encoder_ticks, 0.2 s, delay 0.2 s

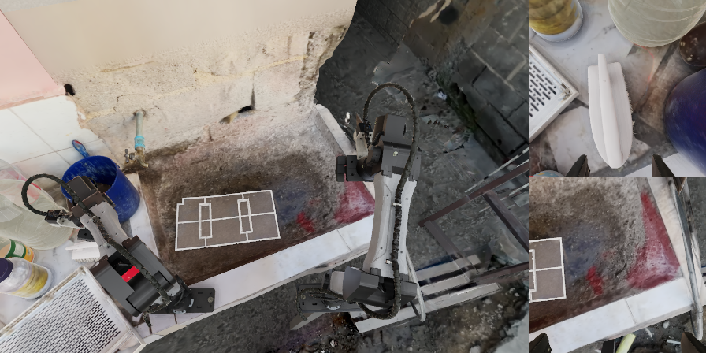R joints -13 77 97 -84 -7 -12, 273 -273 313, 45 2 -89, 0 -100 -2, 93. L joints 43 78 56 -43 -23 -42, 181 491 146, 1 56 -83, 100 0 1, 47. Camera -137 -9 965, 52 -2 -85, -3 -100 1
1898,2922,3152,1093,1970,1916,93,2538,2939,2688,1557,1782,1573,47

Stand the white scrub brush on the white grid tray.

1898,2922,3152,1093,1970,1916,93,2559,2990,2635,1656,1768,1564,47
